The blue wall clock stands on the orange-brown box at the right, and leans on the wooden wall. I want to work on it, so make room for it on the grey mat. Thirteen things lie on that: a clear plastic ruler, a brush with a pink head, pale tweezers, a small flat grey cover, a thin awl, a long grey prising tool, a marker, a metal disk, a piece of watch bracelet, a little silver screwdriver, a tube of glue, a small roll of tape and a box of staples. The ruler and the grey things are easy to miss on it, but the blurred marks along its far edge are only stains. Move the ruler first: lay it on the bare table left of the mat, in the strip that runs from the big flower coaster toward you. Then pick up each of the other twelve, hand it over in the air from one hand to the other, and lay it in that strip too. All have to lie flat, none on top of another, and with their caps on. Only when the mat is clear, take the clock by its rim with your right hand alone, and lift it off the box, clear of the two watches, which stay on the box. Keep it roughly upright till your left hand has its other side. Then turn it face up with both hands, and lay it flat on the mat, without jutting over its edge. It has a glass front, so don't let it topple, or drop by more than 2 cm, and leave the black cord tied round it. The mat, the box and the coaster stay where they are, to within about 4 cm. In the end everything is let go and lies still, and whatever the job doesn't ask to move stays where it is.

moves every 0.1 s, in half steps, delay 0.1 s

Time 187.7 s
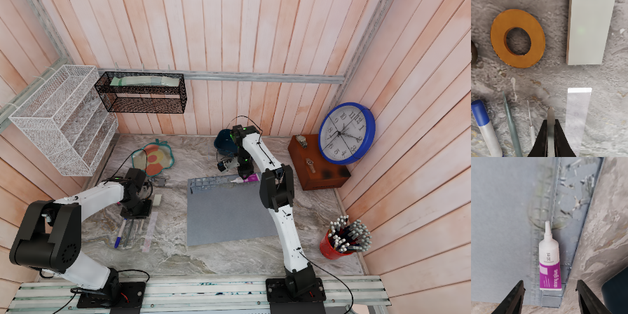C551 R516701386502600498475502597055 L415710336501600505600499501007

R497502497 L495524465482500503494
L496514476487500502494
L498504485494500500494
L500500492
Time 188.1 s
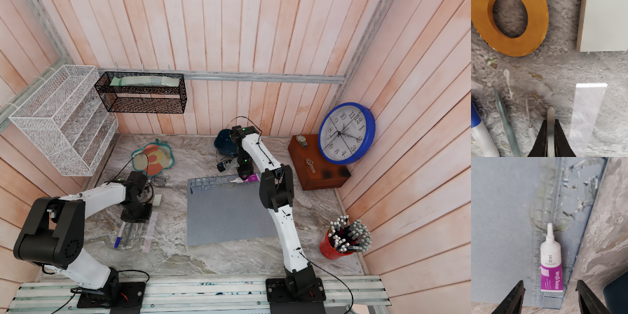C551 R516702385502600497475503597055 L414713333500600499600500501007

R499496504 L500500494
R499496504
R499496504
R499496504
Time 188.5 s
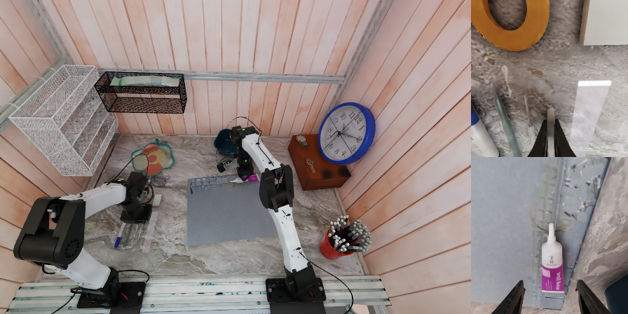C551 R516702385502600497475504597055 L414713332500600498600500501007

R499494504
R499494504
R499494502 L501496502
R499494502 L501496502
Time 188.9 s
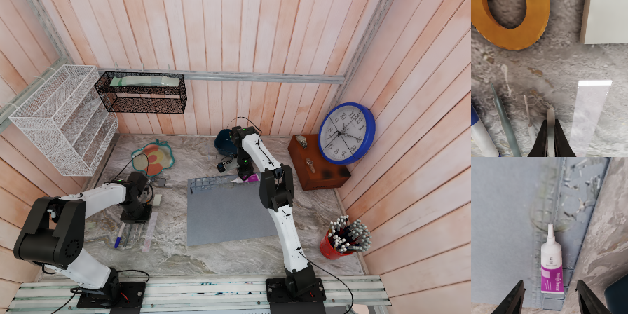C551 R516702385502600497475503597055 L414714331500600498600500501007

R499494502 L501496502
R499492502
R499492502 L501496502
R496512501 L501496502500500500514
R492530500500498500500 L501496502500500500511
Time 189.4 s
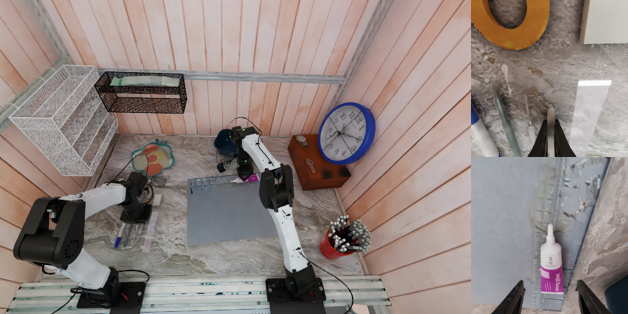C551 R516703385502600497475504597055 L414713331500600498600500501013

R490548499 L501496502500500500508
R489552501503496503500 L501494504
R491546504 L500486506
R491530508505498504500 L500478506
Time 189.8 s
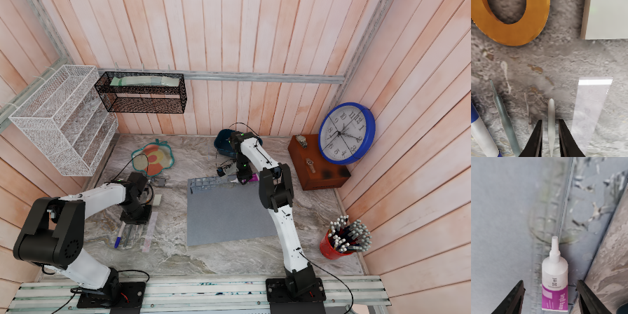C551 R516713383503600493475507596055 L414713331500600497600500501017

R487506517509498505500 L502460509
R488504513507498504500 L502450509
R492504506 L500450506
R494506500 L499458502
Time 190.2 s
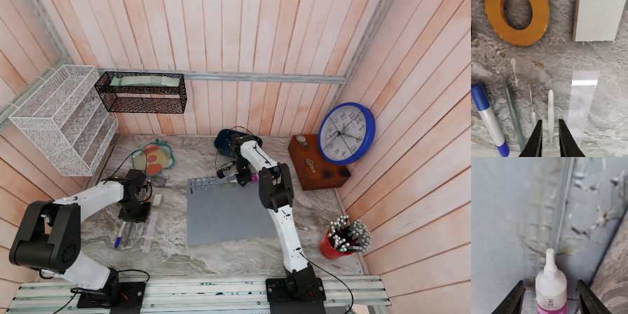C551 R516714385502600497475503597055 L414707332500600499600500501017

R494506498 L501466498
R494506498 L501470498
R494506498 L499472502
R494506498 L499474502
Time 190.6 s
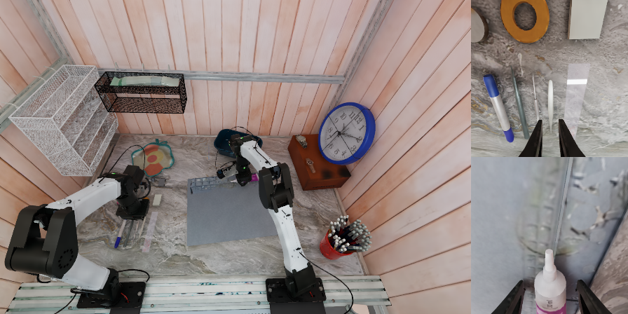C551 R516714385502600497475503597055 L414702331500600498600500501017

R494508498 L501476504
R494508498 L501476504
R496508499 L500478506
R496508499 L500484506
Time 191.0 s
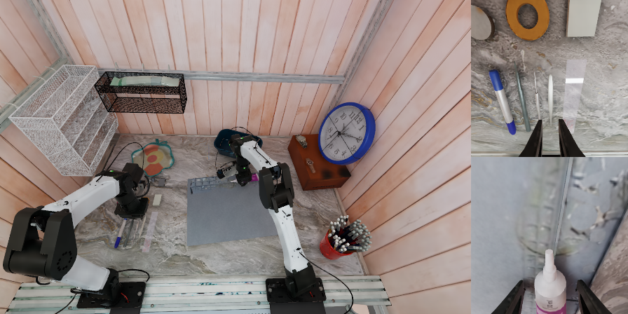C551 R516714385502600498475503597055 L414700331500600497600500501017

R496508499 L501488504
R496508499 L500492506
R497508497 L500494506
R497508497 L502494509
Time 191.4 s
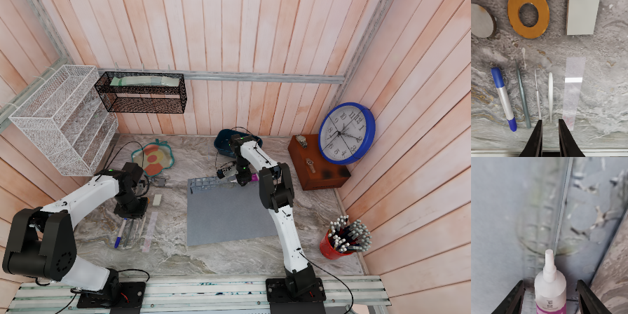C551 R516714385502600498475503597055 L414699331500600497600500501017

R497508497 L502494509
R497506497 L500494508
R497506497 L500496506
R497506497
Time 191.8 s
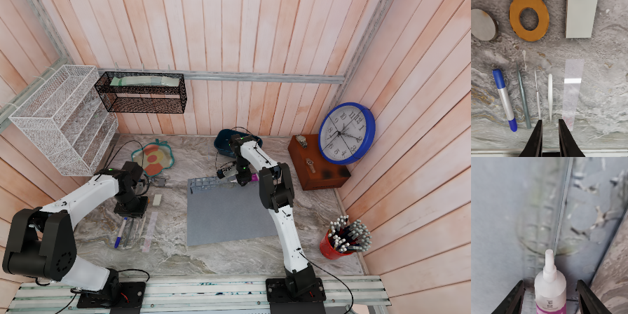C551 R516714385502600498474502597055 L414698332500600498600500501017

R497506497
R497506497
R497506497
R497506497
R497506497498500499465 L500500500500500500540
R497506497498500499465 L500500500500500500540
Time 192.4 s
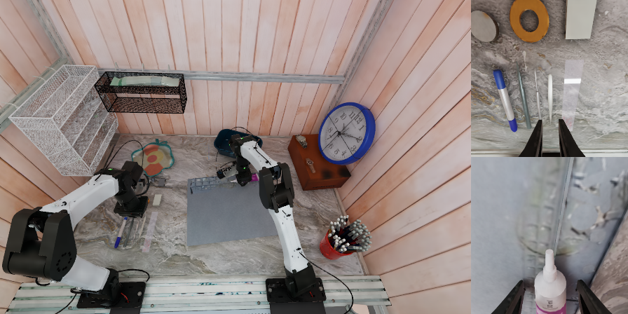C551 R514714386501600500473501596033 L414698332500600498600500501046

R502506492496500499481 L500500500500500500530
R510506495496502499495 L500500500500500500510
R510504495496502499495 L500500500500500500505
R510504495496502499495
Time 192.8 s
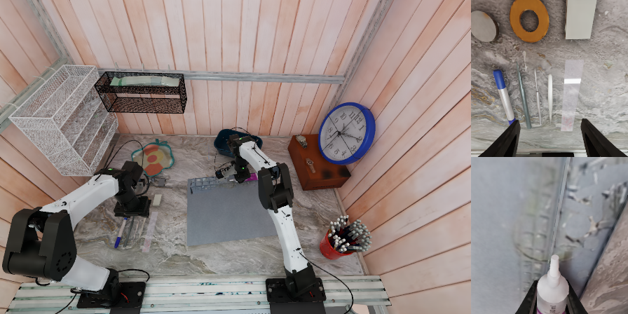C551 R514714385501600500473501596026 L414698332500600498600500501065

R510504495496502499505
R510504495
R506468493 L503488503512498487500
R505434491 L505474504524498474500
R495400482503516511500 L522452510541500451500
R484368483516530525500 L534442514552504436500
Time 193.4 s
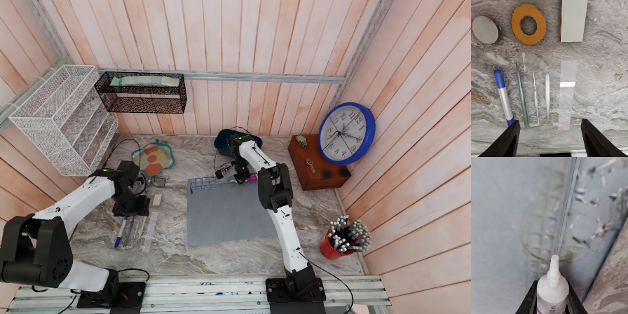C551 R514712383500600494473506596026 L414693332509599508600491503065

R470348475526550549500 L561438528557514425500
R452322484538566569500 L581436536559522419500
R435316494544574587500 L600438543559532417500
R420324504543576598500 L606438545562538416500
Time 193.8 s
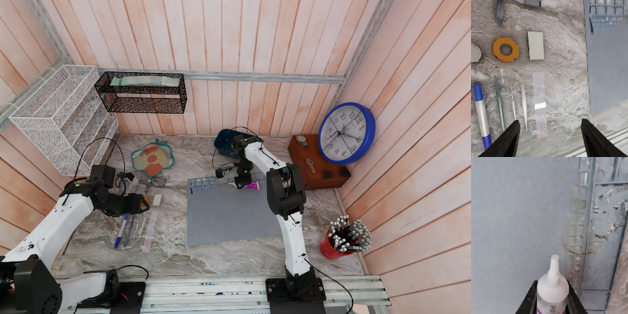C551 R510699369478597497497502600026 L422684335543584533590457494065

R413342506530570606500 L612436546565546419500
R409350505520564612500 L612432546569550420500
R404348502512552618500 L613430543569552426500
R401338497507542623500 L614434539565554433500
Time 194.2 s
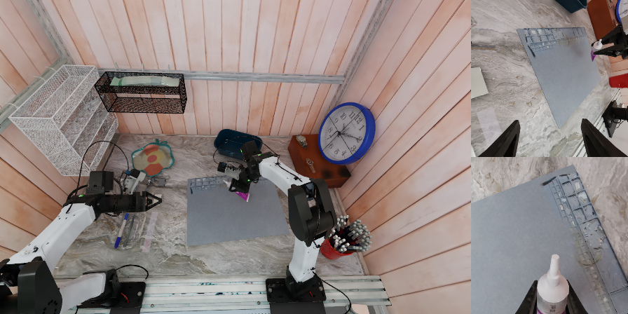C551 R499690358436576512532513594026 L440678341579548539561431461065

R398328494500526625500 L616438529561556440500
R395320489498512624500 L613438526561554447500
R394322484494496615500 L610442517561554453500
R395322474494482607500 L609446510562556457500
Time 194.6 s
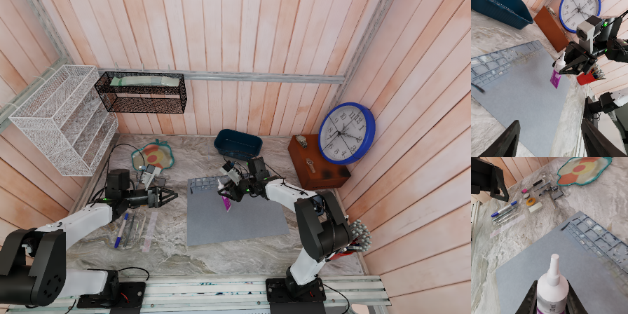C551 R486682352409540512530544584026 L457674346595520525532430436065

R409334482498474593500 L594454500560554465500
R429360488498470579500 L576458495557550468500
R455382496507478556500 L554454495550534477500
R477390500516488540500 L535458493540520484500
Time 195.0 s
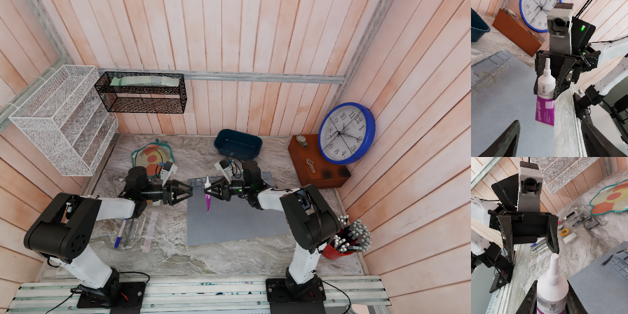C551 R476676349401512498506562578026 L469671347600505507508439421065

R491390504525496528500 L528468489530512490500
R494404507527502522500 L529482494521508493500
R495416509526504518500 L544494498514504496500
R497422512527504516500 L558500500509502498500
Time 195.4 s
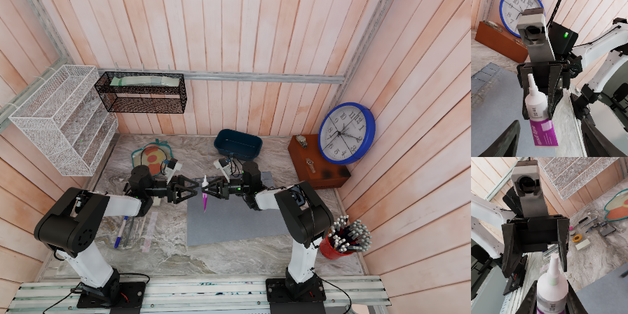C551 R476671349400507497502562579026 L474668346600502502503445416065

R497428510525504513500 L555504503509498498500
R492434506525504513500 L548506501507500498500
R486440498524500511500 L539510495504504499500
R484440491524498511500 L532510488504506499500
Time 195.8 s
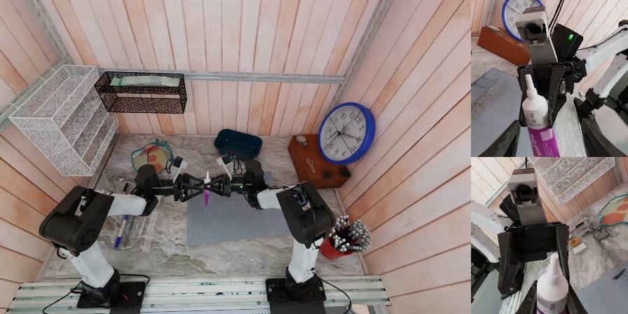C551 R477670351400506500504561579026 L478667349600501507507446416065

R482442489524496511500 L528510483504508499500
R498452506520502510500 L507508496
R508472517513506506500 L499508504
R506492514504506501500 L499508504
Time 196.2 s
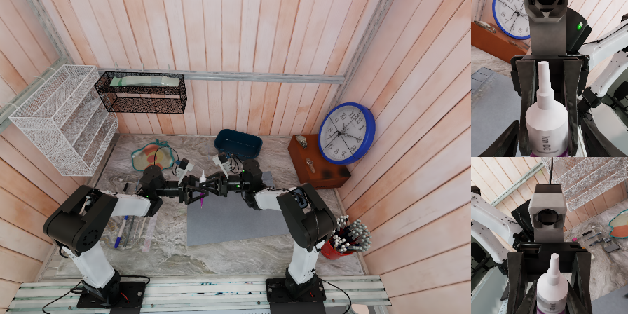C551 R474662348400501496497552585026 L482668345600502502503446416065

R505504510 L499508504
R504504509
R504504507 L499498502506500500500
R504504507
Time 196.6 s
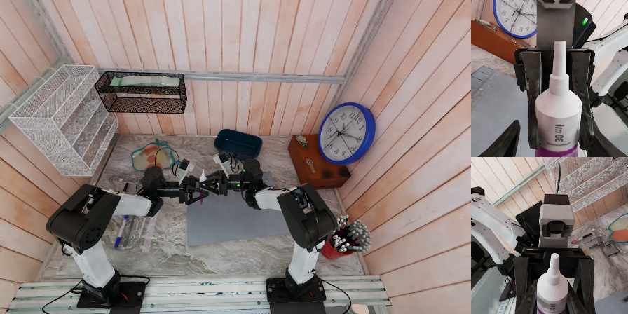C551 R474662349400501497498552585026 L482669346600501502503446416065

R503504505
R501504504
hold
hold
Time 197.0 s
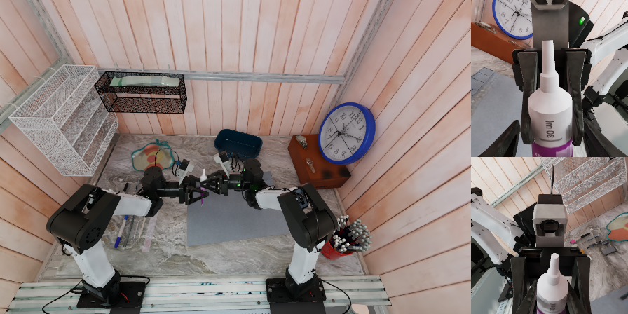C551 R474663349400501498499553585026 L482669346600501502503448415065

hold
hold
hold
L498498499498500499460
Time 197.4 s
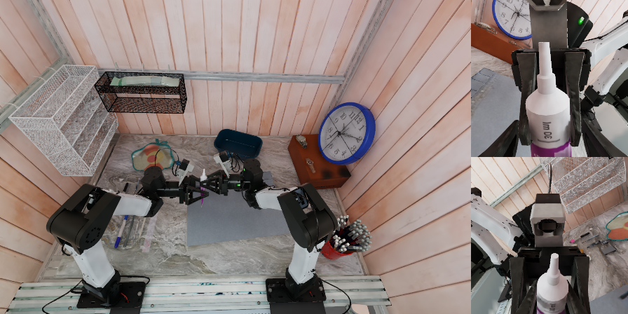C551 R474663349400502498499553585026 L482668346600501502503448414065

L498500499498500499460
L498500499498500499477
L498500499498500499493
L498500499498500499494
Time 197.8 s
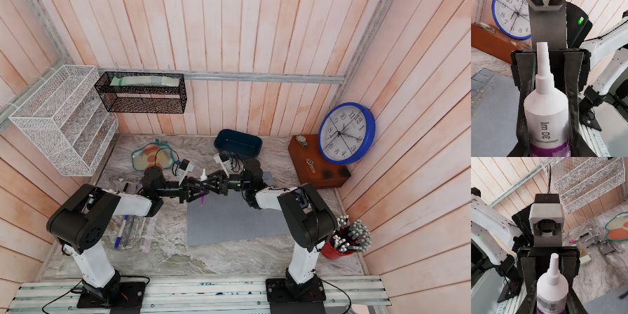C551 R474663350400502498500553585026 L482668346600501502502448414031

L500500500498500499494
L500500500500500500504
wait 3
R501500498500500500537
R501500498500500500537
R501500498500500500521
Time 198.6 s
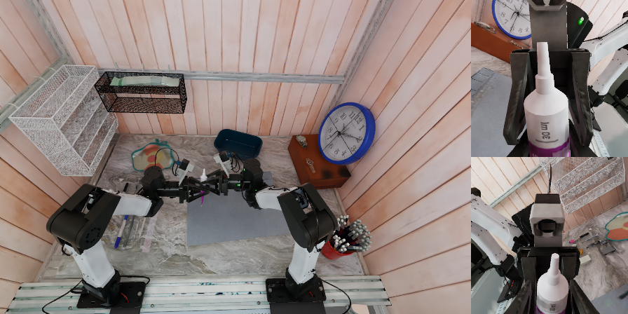C551 R474663350400502499500553585061 L482668346600501502502448415031

hold
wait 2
R527500499 L477500500
R556500501 L455500498
R611498505 L414504488
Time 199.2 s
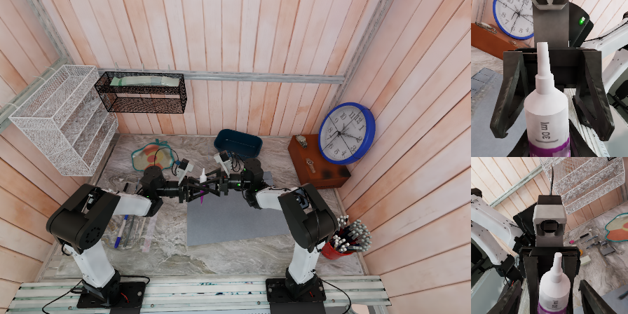C551 R477661351400501499500552586061 L480669347600501504504447415031

R651500504 L387504474
R672500503497510495500 L374502460498488506500
R673500498498520493500 L374500454496474513500
R666504493497538489500 L380508447488458526500
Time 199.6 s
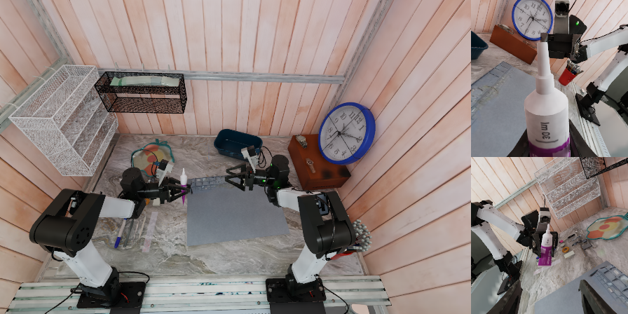C551 R509656356401501515514548587061 L456668345598505519519447418031

R665512497496552486500 L381526451479448536500
R665522506492562485500 L381556451463442543500
R667530512489568487500 L376584448451440548500
R669538519487572488500 L371596440441438554500
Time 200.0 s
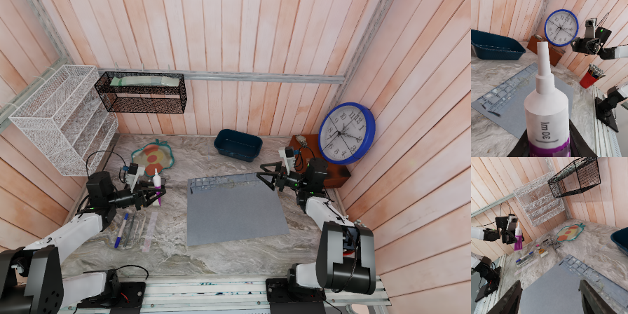C551 R534651358411505544543540581061 L439667342587521545548449429031

R671540522487574488500 L369588435439440560500
R672538524489574488500 L374580431435446569500
R673534527491576489500 L382580427428450571500
R677530528493576490500 L383588423416456574500
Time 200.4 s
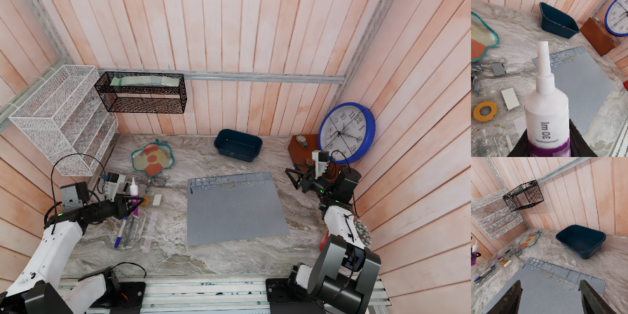C551 R567653362441512580577536552061 L415677336551563559586459469031

R681526529497578489500 L377590419412460575500
R686524532500580485500 L377594419402470572500
R691524538502580486500 L376598419397478568500
R687524537502574486500 L389606423403488555500
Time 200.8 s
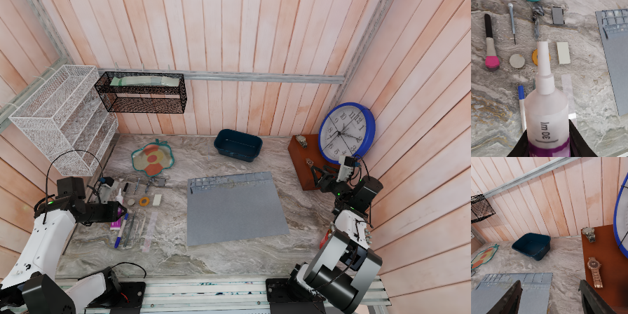C551 R591656365473515595593531522061 L398689329519592534598481496031

R683520536504568487500 L401608426415496544500
R658520529503546490500 L432598439442500529500
R635522524504526495500 L454582456468502518500
R601522518503512497500 L477560473487504511500
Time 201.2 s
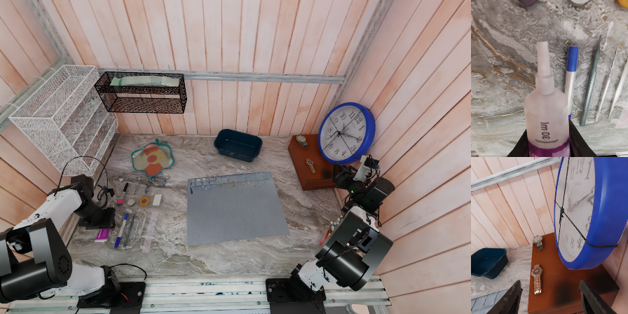C551 R618659370502514599597525495061 L386706322501600501600499503031

R571524514 L491550479491504504500
R533518509 L500538485494504500500
R513514506 L502532484494504500500
R505512504 L505522481492502498500
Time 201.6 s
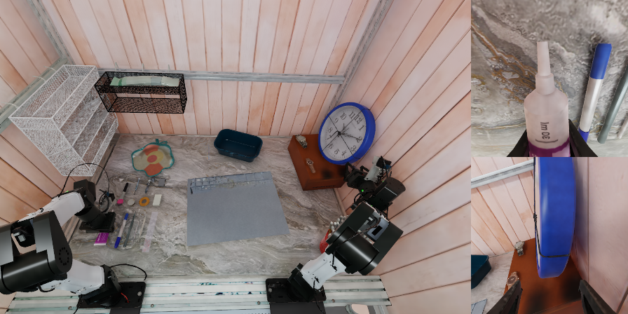C551 R624660371504513599597524493061 L384710322499600502600501502031

R503514503 L508516479490502497500
R505516504 L509514477488502497500
R506518502 L509512476488502497500
R504516501 L510512474489502495500
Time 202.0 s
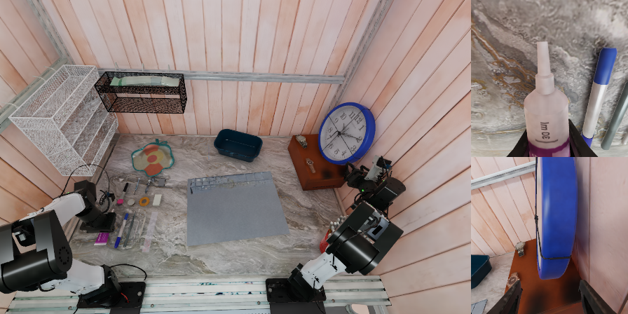C551 R624660371503513599597524494061 L384711322498600502600502502031

R502512501 L511512476489502495500
R500504500 L511512476489502495500
L510508480491500495500
L506504485494500498500
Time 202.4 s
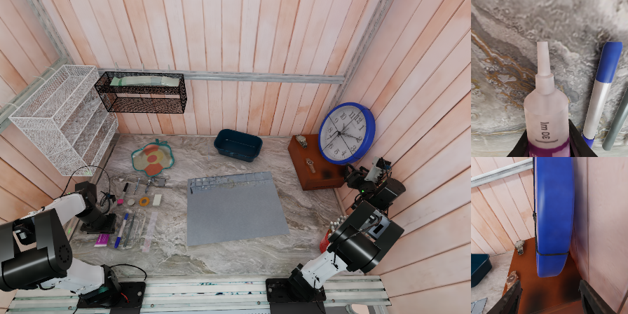C551 R625662371502513599597525494061 L384712321499600500600501501031

L505500491
L504500495
L500498500
hold
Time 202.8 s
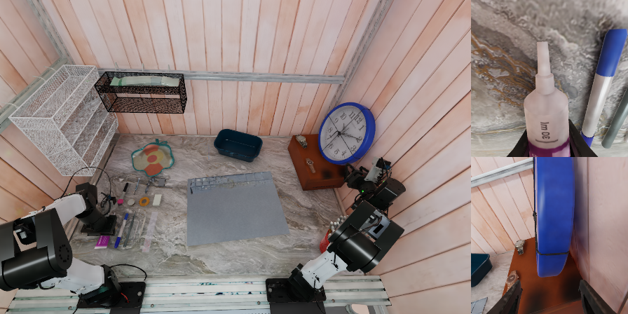C551 R625662371502514599597525494061 L385713320500600498600500501031

hold
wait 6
R499506510 L499496502500500500514
R496510522 L499496502500500500511
R493514538 L499494502500500500506
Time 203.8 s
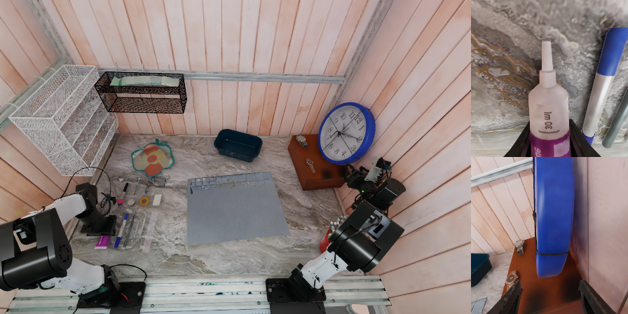C551 R625663372502514599597525494061 L385713319500600497600500501042

R493516552 L499494504
R493510562 L499486504
R493506567 L498478506
R497500562508504500500 L498458508
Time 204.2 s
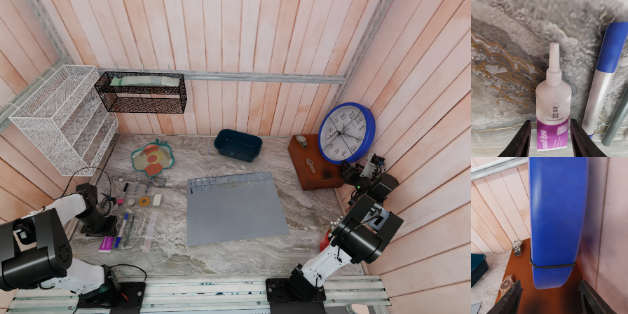C551 R624665380501514599597524496061 L385712319500600497600500501042

R499496556513506499500 L498448508
R500498544515506500500 L498448506
R499494531515506500500 L501456498
R500486523515504500500 L502464494
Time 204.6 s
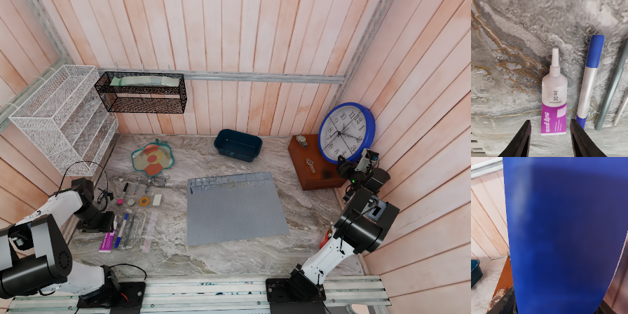C551 R625667388502509600597524496061 L385704320499600499600501501042

R497482518513504499500 L502470494
R496484515512502501500 L501472498
R494488515510502501500 L500474500
R494494515508502502500 L499474502
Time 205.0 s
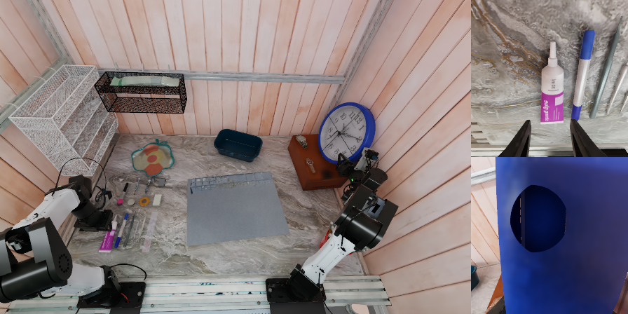C551 R625666389503504600597523496061 L385701320500600497600500501042

R494496515508502502500 L499474502
R494494513508502502500 L499476502
R493496510506502502500 L499482502
R493496509 L499488504
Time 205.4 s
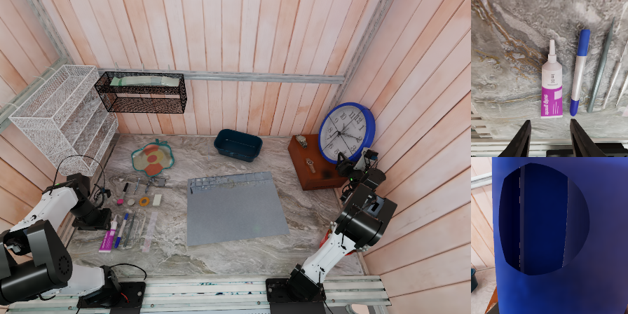C551 R625665390503502600597522496061 L385698319500600497600500501042

R493496509 L499492504
R493498509 L498492506
R494500507 L498492508
R497502503 L496492507
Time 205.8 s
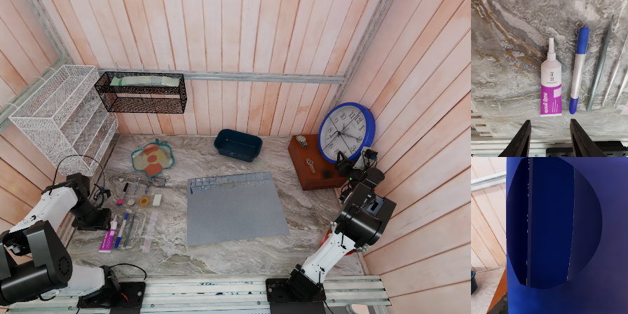C551 R624665391504501600597523496061 L385698319500600497600500501042

L496494505
L499496502
hold
hold
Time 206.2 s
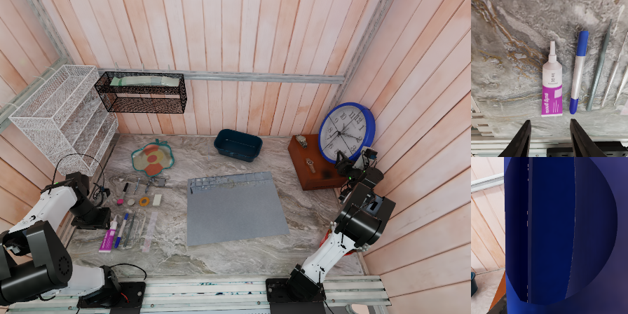C551 R624665391504501600597523496061 L385697320500600498600500501042

hold
R498502499500500500460 L499500502502500501538
R498502499500500500460 L499500502502500501538
R498502499500500500460 L499500502502500501521
R501504498498500499468
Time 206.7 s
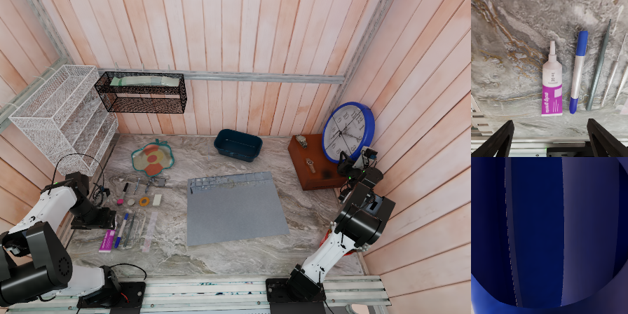C551 R624665391505500600597524495033 L385697320500600498600500501080

R501504498498500499468
R501504498498500499468
R501504498
R501504498 L504486501506508493500
R501504498 L509470505512516487500
R496494499 L527440520521528477500
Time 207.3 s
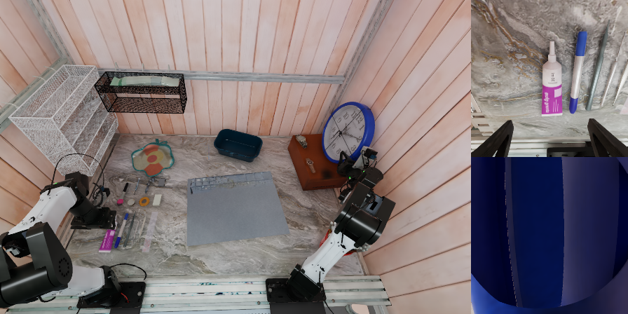C551 R624665391505500600597524496033 L385696320501600500600499499080

R492486498 L544418535530538469500
R490464499501500498490 L574404554531546463500
R486442498503500497490 L597400561532550461500
R484418499505500495490 L616404568530552459500
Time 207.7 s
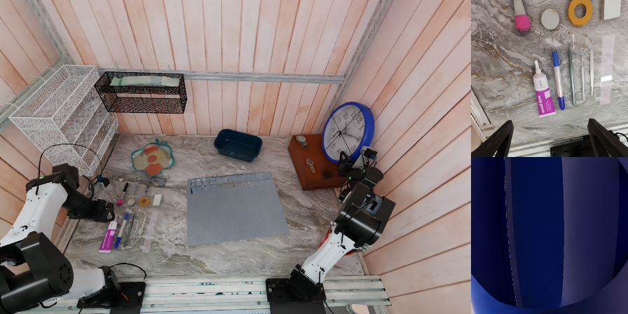C551 R624664391505502600597524495033 L391681328514598515597489480080

R484394499511500491490 L629410572529552456500
R487370501516502488490 L630418575527550456500
R491348502521502483490 L629424579525550455500
R494338500526502480490 L631426581525550455500
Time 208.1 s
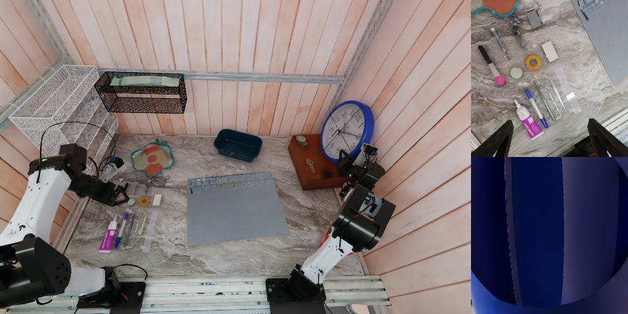C551 R622659391504505600597526495033 L409667341535590525586480453080

R492340498527502479490 L630426583527550456500
R491362495526502480490 L632428584527548456500
R491380495524502482490 L634428584529548456500
R491400495521502483490 L635430588531550457500
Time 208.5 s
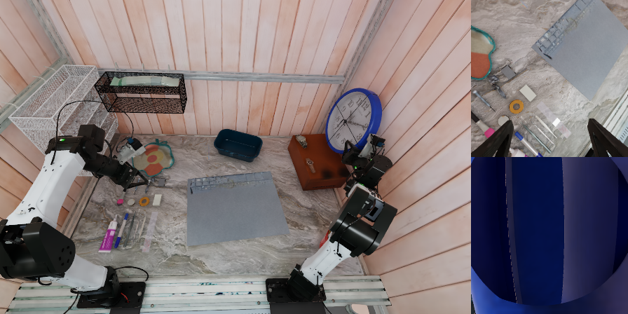C551 R623648392505499600598522495033 L430654355559577525565474428080

R491410493519502485490 L636432591533550457500
R491410493519502485490 L637438589534550455500
R491410493521502485490 L636444585532550455500
R490408493521502485490 L621456570532552453500
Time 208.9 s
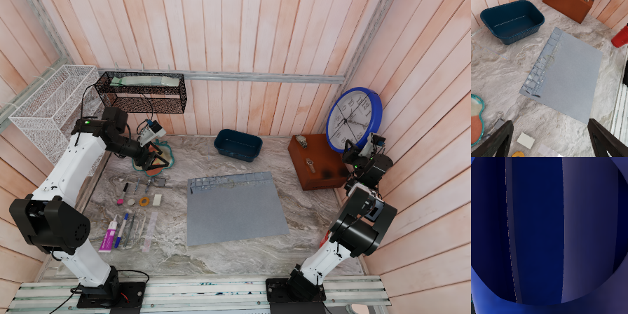C551 R623648392505500600597522495033 L448646367574564520544476414080

R490406493521502485490 L610464559534552454500
R490412493521500485490 L585480537529546458500
R493434494516500488490 L570486524527542462500
R499468498510500495490 L546490513519530470500
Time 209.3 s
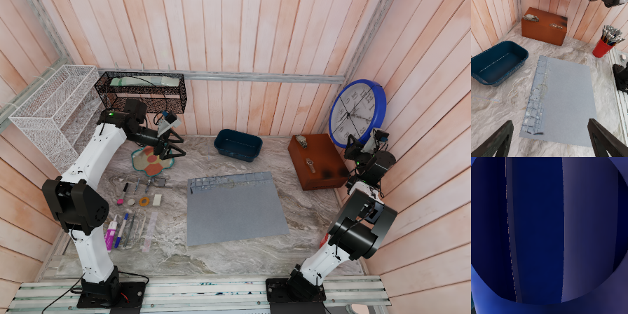C551 R622636391505491599599515496033 L461643375587548510521482404080

L531492509514520479500
R503518503 L519492505511512484500
R503520503 L517494507508510488500
R503520503 L515498506505508489500
